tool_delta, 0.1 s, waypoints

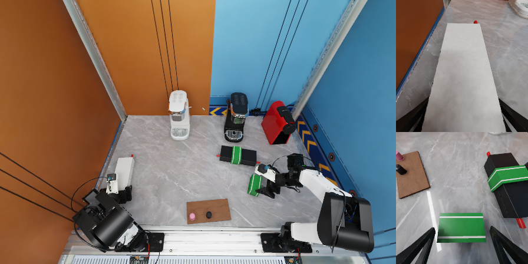R 295 805 363, -65 72 25, 34 -2 94, 94. L -392 864 357, -6 62 78, 100 0 7, 94. Camera 877, 0 76 64, 100 0 0

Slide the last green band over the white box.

R495497501502498502501 L500501500500500500501
